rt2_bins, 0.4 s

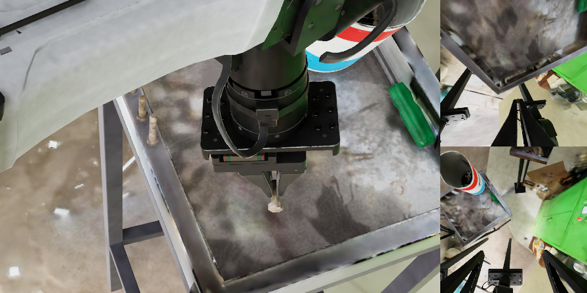R 276 -270 302, 48 0 -88, 2 -100 1, 95. L 284 -18 135, -11 -25 -96, 25 -94 22, 6. Camera -7 16 692, 49 3 -87, 27 -96 12

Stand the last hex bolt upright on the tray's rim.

0 128 128 128 128 128 128 0 112 156 127 78 68 114 255
